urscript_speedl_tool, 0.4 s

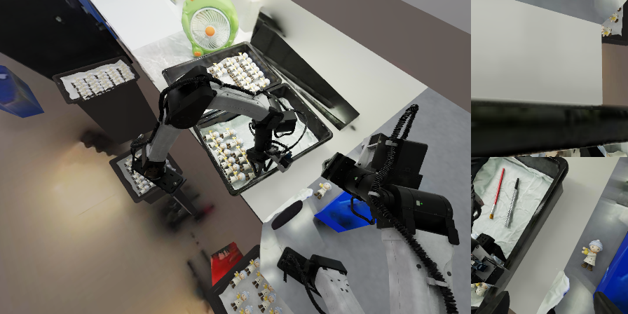R 272 495 206, 2 81 59, 86 29 -43, 70. L 96 671 279, 2 80 -60, -72 -41 -56, 44. Camera 721, 0 90 45, 100 0 0

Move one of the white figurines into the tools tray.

speedl(in_tool([0.000, 0.000, 0.000, 0.00, 0.00, 0.00]), a=5) # right
rq_move(65) # right
speedl(in_tool([0.001, -0.001, -0.001, 0.00, 0.00, 0.00]), a=5) # left
rq_move(132) # left
